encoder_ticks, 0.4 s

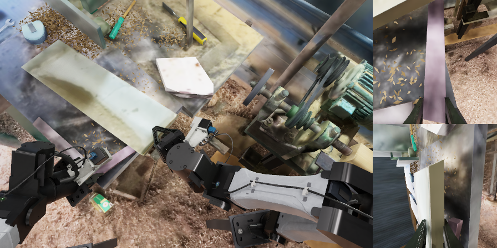R joints 55 86 24 31 25 101, 269 -21 92, 79 40 -45, -39 -24 -89, 21. L joints -17 62 21 -19 23 40, 205 147 47, 32 -52 -79, -89 -46 -6, 27. Camera 57 1 729, 33 -14 -93, -17 -98 9
2672,3021,2327,2402,2327,3196,21,1854,2752,2287,1832,2315,2508,27

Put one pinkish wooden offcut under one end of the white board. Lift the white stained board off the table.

2672,3021,2327,2402,2327,3197,16,1711,2855,2300,1958,2188,2250,22
